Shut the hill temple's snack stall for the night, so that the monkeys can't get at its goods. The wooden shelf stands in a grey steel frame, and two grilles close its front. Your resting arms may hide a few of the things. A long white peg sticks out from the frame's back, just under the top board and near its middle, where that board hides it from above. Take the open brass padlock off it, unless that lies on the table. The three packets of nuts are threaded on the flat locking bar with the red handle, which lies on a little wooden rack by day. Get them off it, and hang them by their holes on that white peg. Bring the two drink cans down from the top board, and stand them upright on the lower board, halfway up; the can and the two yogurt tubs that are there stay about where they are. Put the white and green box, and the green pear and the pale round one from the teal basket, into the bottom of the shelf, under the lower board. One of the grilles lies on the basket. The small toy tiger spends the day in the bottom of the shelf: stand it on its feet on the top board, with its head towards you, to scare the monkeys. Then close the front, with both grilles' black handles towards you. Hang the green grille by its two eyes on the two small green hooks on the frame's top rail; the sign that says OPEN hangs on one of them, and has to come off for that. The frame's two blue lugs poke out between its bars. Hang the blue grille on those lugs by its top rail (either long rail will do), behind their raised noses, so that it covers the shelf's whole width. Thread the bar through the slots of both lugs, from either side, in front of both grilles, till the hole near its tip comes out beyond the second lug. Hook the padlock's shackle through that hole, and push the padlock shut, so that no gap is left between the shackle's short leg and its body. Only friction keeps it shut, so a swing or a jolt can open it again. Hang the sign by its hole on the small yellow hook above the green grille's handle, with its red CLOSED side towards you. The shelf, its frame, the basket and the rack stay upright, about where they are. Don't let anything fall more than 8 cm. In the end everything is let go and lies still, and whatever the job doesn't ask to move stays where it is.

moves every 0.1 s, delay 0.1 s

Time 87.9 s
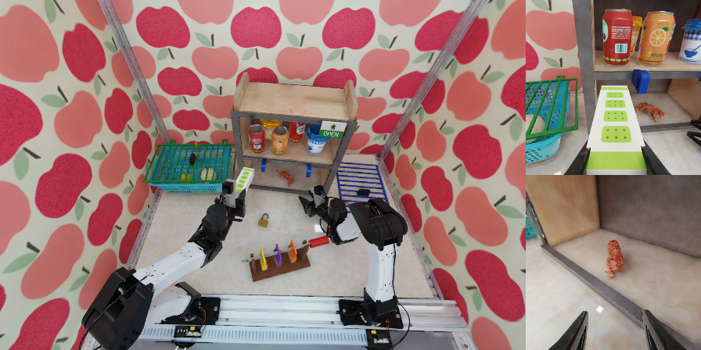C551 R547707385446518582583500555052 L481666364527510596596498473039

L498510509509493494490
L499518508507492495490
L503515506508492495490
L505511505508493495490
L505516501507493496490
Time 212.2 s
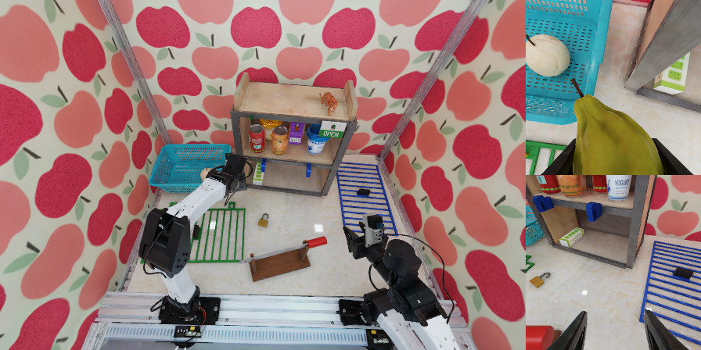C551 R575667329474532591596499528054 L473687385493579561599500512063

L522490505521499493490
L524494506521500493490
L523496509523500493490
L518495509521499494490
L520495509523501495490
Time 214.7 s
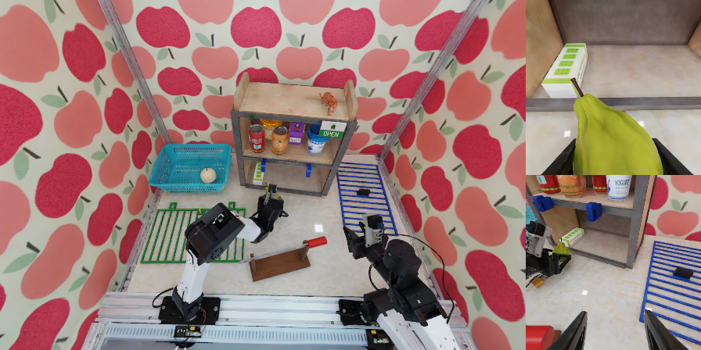C551 R575667329474532591596499528054 L514708381515538591598502483062

L501481508506497497490
L501481508506497497490
L501482507506498497490
L501482507506498497490
L501482507506498497490
L501483507506498498490
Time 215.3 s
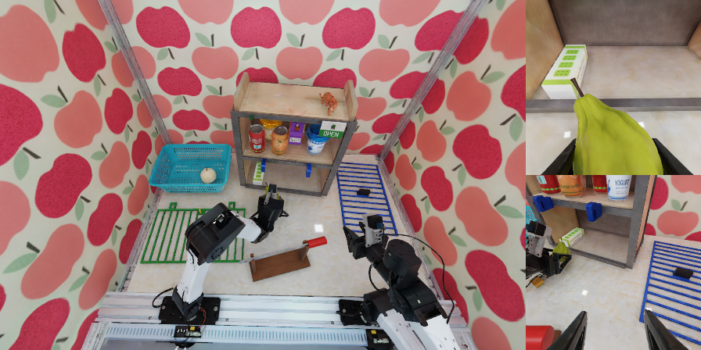C551 R575667329474532591596499528054 L514707382515537592599502483062

L500483507505497498490
L500485506505498498490
L500486506504498498490
L500487505504498498490
L500488505504498498490
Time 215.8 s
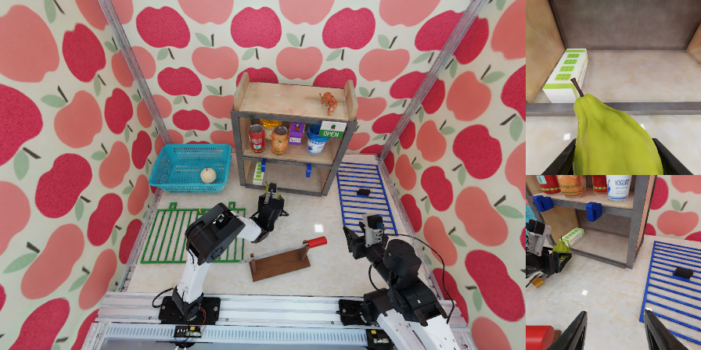C551 R575667329474532591596499528054 L514706382515535592599502483062

L500488505504498498490
L500488505503498498490
L500488505503498498490
L500489505503498498490
L500489504503498498490
L500489504503498499490
L500489504503498498490
L500489504503498498490
L500489504503498498490
L500489504503498498490
L500489504503498498490
L500490504503499498490
L500491503
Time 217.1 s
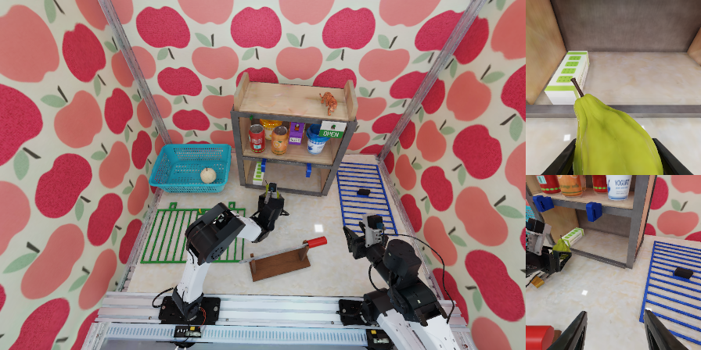C551 R575667329474532591596499528054 L514705383514534593599502485062

L500493502
L500494502
L500494502
L500495502
L500495502
L500495502
L500495502
L500495502
L499495501
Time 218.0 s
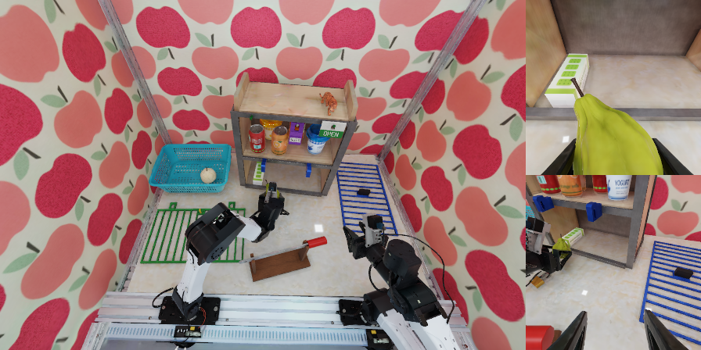C551 R575667329474532591596499528054 L514704383514533593599501485062

L499496501
L499497501
L499497500
L499497500
L499497500
L499497500
L499497500
L500497500
L500497500
L500498500
L499498500
L499498500
L499497500
L500497500
L500498500
L500498500
L500498500
L499498500
L500498500
L500498500
L500498500
L499498500
L500498500
L500498500
L500498500
L499504513499500500490
L500511526498501501490
L502515535497502502490
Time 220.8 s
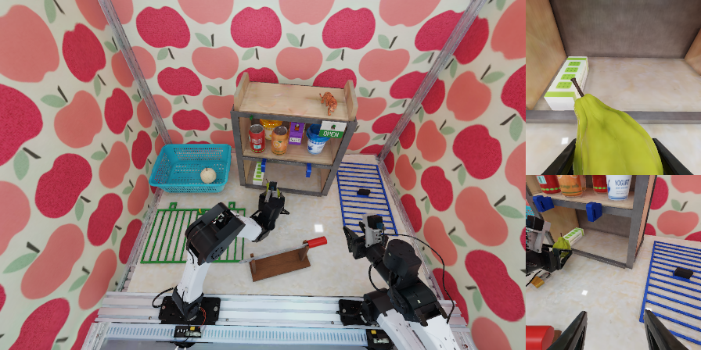C551 R575667329474532591596499528054 L515702385515531594599500485062

L500527536494502505490
L501529532493503505490
L504525531493503505490
L506522532494503503490
L505522534495503503490
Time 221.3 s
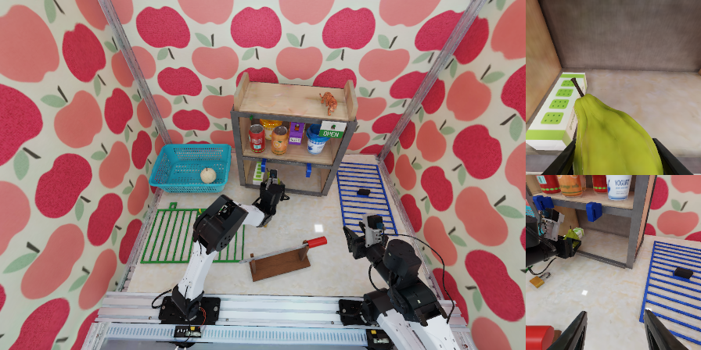C551 R575667329474532591596499528054 L516703403514530594599500486062

L504528532495502503490
L502533527494502504490
L501530519494502503490
L500522517495502503490
L500518515496502502490
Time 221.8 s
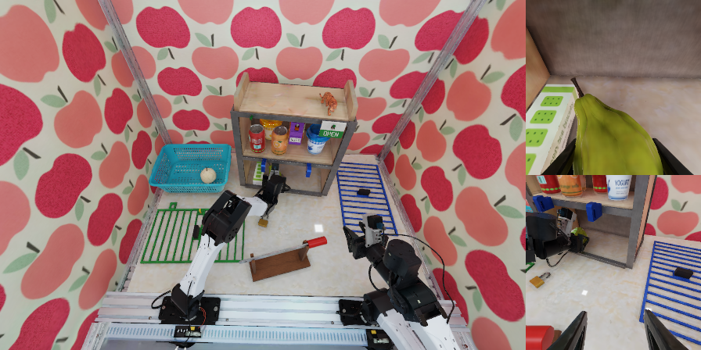C551 R575667329474532591596499528054 L517707413513531594599501486062

L501521513495502503490
L502521510496502502490
L502519508496501502490
L503517507497501501490
L503516507497501501490
